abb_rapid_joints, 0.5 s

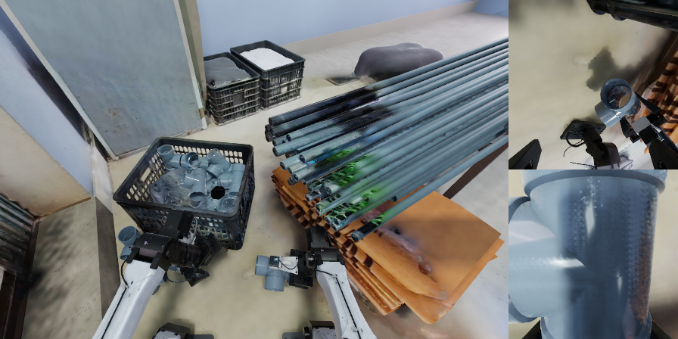R joints -2 65 41 -55 -22 -83, 202 -153 89, 18 37 -91, 98 -16 13, 67. L joints -12 65 68 -77 27 -57, 195 91 219, 15 -49 -86, 61 -63 47, 91. Camera -49 -46 888, 68 1 -73, -2 -100 -3
T_ROB_R: MoveAbsJ [-2.4,65.4,41.1,-55.5,-22.1,-82.5], vmax, fine, tool0;
T_ROB_R: g_MoveTo 66.9;
T_ROB_L: MoveAbsJ [-12.3,65.3,68.4,-76.7,26.9,-57.4], vmax, fine, tool0;
T_ROB_L: g_MoveTo 91.3;

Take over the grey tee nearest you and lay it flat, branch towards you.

T_ROB_R: MoveAbsJ [-7.4,73.5,36.9,-54.1,-12.8,-96.4], vmax, fine, tool0;
T_ROB_R: g_MoveTo 54.5;
T_ROB_L: MoveAbsJ [-7.2,66.9,65.7,-75.2,-3.0,-31.6], vmax, fine, tool0;
T_ROB_L: g_MoveTo 92.1;
